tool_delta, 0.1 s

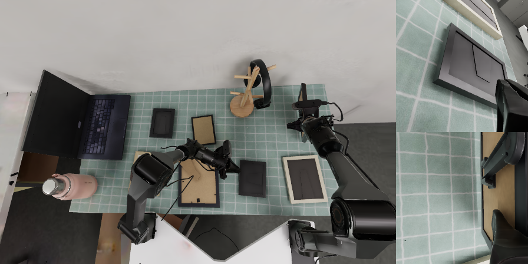R 358 750 240, 29 89 36, 96 -29 -6, 16. L 90 831 65, 84 42 -35, -3 -59 -81, 0. Camera 893, -9 96 27, 100 9 0

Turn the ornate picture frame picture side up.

R487501501481502483485
